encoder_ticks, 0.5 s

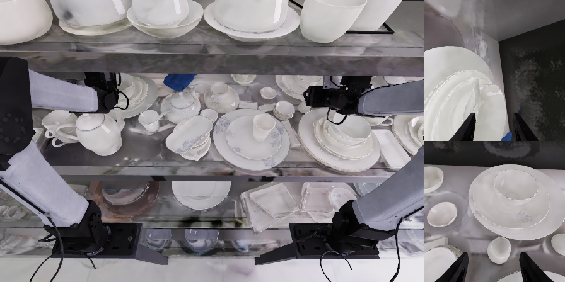R joints -9 99 51 13 -9 -8, 466 -359 107, 83 2 -56, 4 -100 1, 61. L joints 1 101 51 23 -28 -82, 474 393 138, 79 47 -39, 50 -13 86, 44. Camera -77 21 566, 58 -1 -81, 0 -100 1
1944,3172,2630,2194,1948,1962,61,2057,3192,2631,2309,1734,1115,44

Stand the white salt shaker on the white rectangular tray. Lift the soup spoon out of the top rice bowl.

1925,3185,2642,2192,1926,1960,60,2061,3172,2629,2287,1735,1109,44
